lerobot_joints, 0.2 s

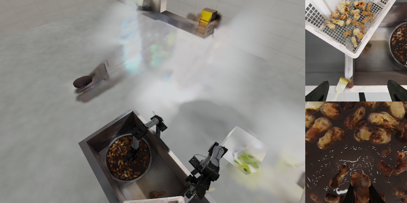R joints 11 153 79 -1 4 13, 441 -222 -210, 28 -1 -96, -3 -100 0, 20. L joints 13 77 99 -84 7 11, 275 345 313, 49 -1 -87, 1 -100 2, 92. Camera 532 257 1447, -37 -47 -80, -78 62 0
{"right_j1.pos": 11.5, "right_j2.pos": 152.5, "right_j3.pos": 79.1, "right_j4.pos": -0.6, "right_j5.pos": 3.9, "right_j6.pos": 12.6, "right_grip.pos": 22, "left_j1.pos": 13.2, "left_j2.pos": 76.6, "left_j3.pos": 98.9, "left_j4.pos": -83.9, "left_j5.pos": 6.9, "left_j6.pos": 10.8, "left_grip.pos": 100}

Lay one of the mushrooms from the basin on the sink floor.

{"right_j1.pos": 17.9, "right_j2.pos": 144.6, "right_j3.pos": 73.7, "right_j4.pos": -1.4, "right_j5.pos": 5.6, "right_j6.pos": 17.6, "right_grip.pos": 17, "left_j1.pos": 13.2, "left_j2.pos": 76.6, "left_j3.pos": 98.9, "left_j4.pos": -83.9, "left_j5.pos": 6.9, "left_j6.pos": 10.8, "left_grip.pos": 100}
